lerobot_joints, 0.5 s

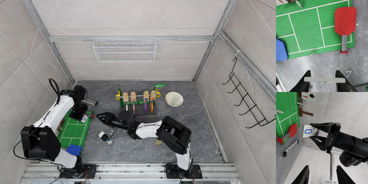R joints 59 110 57 49 -13 -106, 250 183 199, 31 95 -6, -23 14 96, 49. L joints -3 89 74 -73 -12 -79, 281 326 149, 6 20 -98, 97 -25 1, 44. Camera -128 -44 890, 64 0 -77, 0 -100 0
{"right_j1.pos": 59.1, "right_j2.pos": 109.5, "right_j3.pos": 56.8, "right_j4.pos": 49.1, "right_j5.pos": -13.5, "right_j6.pos": -105.9, "right_grip.pos": 52, "left_j1.pos": -3.1, "left_j2.pos": 88.6, "left_j3.pos": 74.5, "left_j4.pos": -73.4, "left_j5.pos": -11.8, "left_j6.pos": -78.9, "left_grip.pos": 46}

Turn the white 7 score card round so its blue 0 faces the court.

{"right_j1.pos": 59.1, "right_j2.pos": 109.5, "right_j3.pos": 56.8, "right_j4.pos": 49.1, "right_j5.pos": -13.5, "right_j6.pos": -105.9, "right_grip.pos": 53, "left_j1.pos": -5.7, "left_j2.pos": 97.5, "left_j3.pos": 60.3, "left_j4.pos": -56.2, "left_j5.pos": -56.2, "left_j6.pos": -94.6, "left_grip.pos": 0}
